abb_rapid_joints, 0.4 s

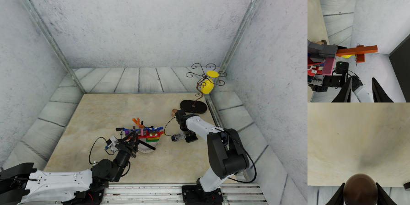R joints 14 98 59 -52 25 -85, 290 -304 55, 10 -42 -90, 99 16 3, 47. L joints -75 71 22 59 -52 -95, 208 33 259, 91 -39 11, -1 24 97, 28. Camera -55 -55 792, 66 -1 -75, -1 -100 0
T_ROB_R: MoveAbsJ [14.1,97.5,59.1,-52.1,24.9,-84.9], vmax, fine, tool0;
T_ROB_R: g_MoveTo 46.8;
T_ROB_L: MoveAbsJ [-74.8,70.8,22.1,58.6,-51.6,-94.9], vmax, fine, tool0;
T_ROB_L: g_MoveTo 28.0;

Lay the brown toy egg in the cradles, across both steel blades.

T_ROB_R: MoveAbsJ [14.1,100.0,56.7,-48.2,25.0,-84.9], vmax, fine, tool0;
T_ROB_R: g_MoveTo 42.6;
T_ROB_L: g_MoveTo 27.9;
